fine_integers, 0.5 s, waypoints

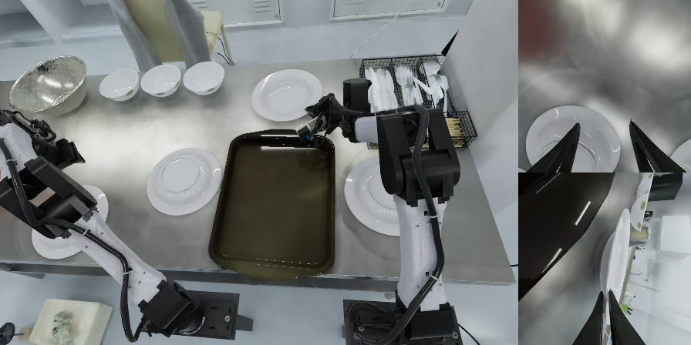R 579 -48 44, 61 67 -43, 28 33 90, 5. L 366 648 83, 27 17 -95, 54 -84 0, 63. Camera -24 -23 713, 49 15 -86, 7 -99 -13
57881,-4768,4397,8412,22183,13889,538,36615,64781,8259,-28936,-8507,-4761,6253

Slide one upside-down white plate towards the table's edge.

58103,-5163,3515,8958,22099,13476,0,26814,73874,11520,-22699,-15894,-6314,6207
